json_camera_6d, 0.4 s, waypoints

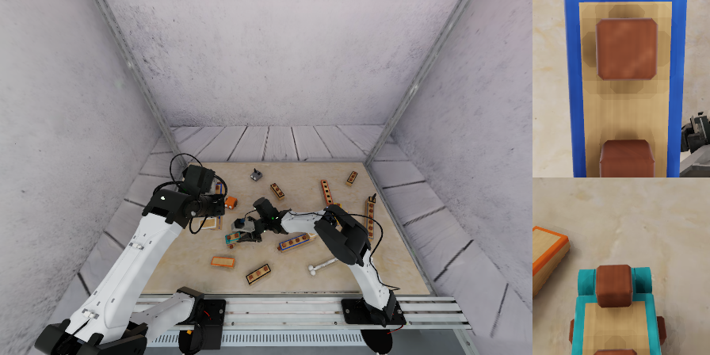R -118 258 754, -84 49 23, -26 -73 63, 31. L -173 99 609, 7 16 98, 99 -8 -6, 31. Camera 784, 0 -65 -76
{"right": {"position": [-0.118, 0.258, 0.754], "rotation": [-0.481, -0.469, -0.741, -0.258, -0.732, 0.630], "gripper": 0.031}, "left": {"position": [-0.173, 0.099, 0.609], "rotation": [-0.069, -0.983, 0.168, 0.995, -0.081, -0.062], "gripper": 0.031}}

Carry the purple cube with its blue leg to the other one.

{"right": {"position": [-0.115, 0.240, 0.737], "rotation": [-0.484, -0.488, -0.726, -0.249, -0.718, 0.649], "gripper": 0.000}, "left": {"position": [-0.173, 0.099, 0.609], "rotation": [-0.070, -0.984, 0.166, 0.995, -0.081, -0.062], "gripper": 0.000}}
